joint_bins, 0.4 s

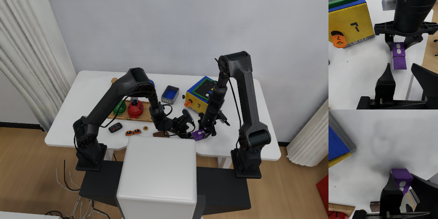R joints 20 132 -44 52 12 37, 228 -179 23, -9 14 -99, -91 -41 2, 42. L joints -61 138 -53 2 -33 1, 200 -103 60, 28 -63 -72, -91 -41 0, 59. Camera -478 -11 983, 67 3 -74, 5 -100 0

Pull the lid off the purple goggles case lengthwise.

129 128 128 130 128 127 0 128 128 128 128 128 128 148
